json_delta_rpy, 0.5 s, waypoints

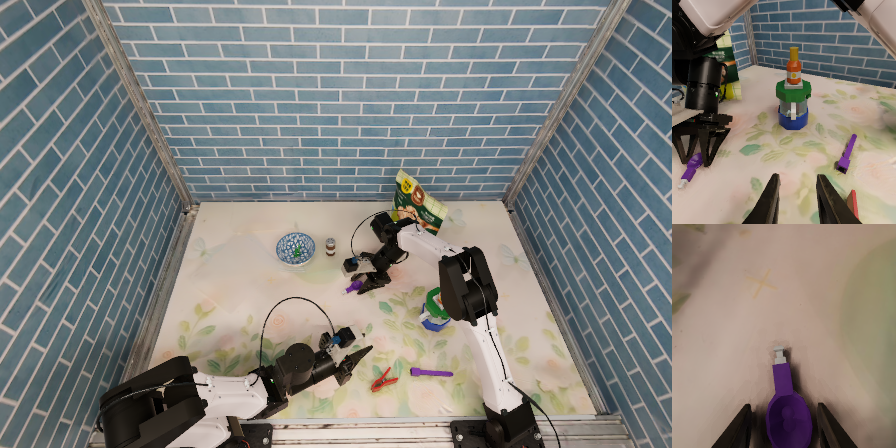R 390 -11 15, -25 59 -77, 93 37 -3, 45. L 172 -6 140, 47 -86 -18, -88 -48 0, 28. Camera -112 71 916, 63 -2 -77, -2 -100 1

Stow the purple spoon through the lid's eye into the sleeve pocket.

{"right": {"position": {"x": -12.4, "y": -32.8, "z": 120.4}, "rotation": {"roll": -4.8, "pitch": 0.7, "yaw": -1.3}, "grip": 0.44}, "left": {"position": {"x": 0.0, "y": -0.1, "z": 0.0}, "rotation": {"roll": -0.1, "pitch": -0.1, "yaw": 0.0}, "grip": 0.32}}
